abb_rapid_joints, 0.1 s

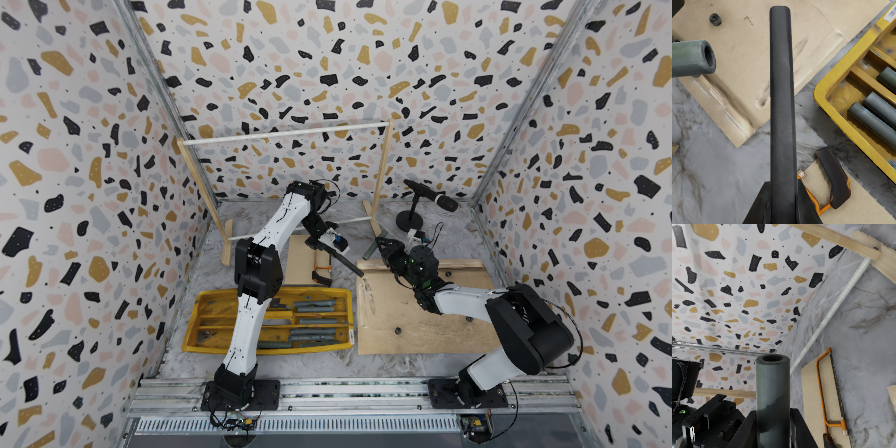R joints 27 91 35 45 -4 75, 391 -89 182, 84 50 -18, -1 -32 -95, 19. L joints -23 135 131 -91 34 116, 368 54 157, -26 -50 -83, -71 68 -18, 14. Camera -125 66 894, 64 -2 -77, -1 -100 1
T_ROB_R: MoveAbsJ [27.2,91.0,34.7,45.4,-3.6,74.7], vmax, fine, tool0;
T_ROB_R: g_MoveTo 18.8;
T_ROB_L: MoveAbsJ [-23.1,134.6,131.2,-90.8,34.0,115.9], vmax, fine, tool0;
T_ROB_L: g_MoveTo 14.4;

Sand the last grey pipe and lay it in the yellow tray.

T_ROB_R: MoveAbsJ [23.2,89.7,39.3,32.1,-17.5,69.8], vmax, fine, tool0;
T_ROB_R: g_MoveTo 0.0;
T_ROB_L: MoveAbsJ [-17.7,134.6,131.4,-90.5,34.2,115.9], vmax, fine, tool0;
T_ROB_L: g_MoveTo 0.0;
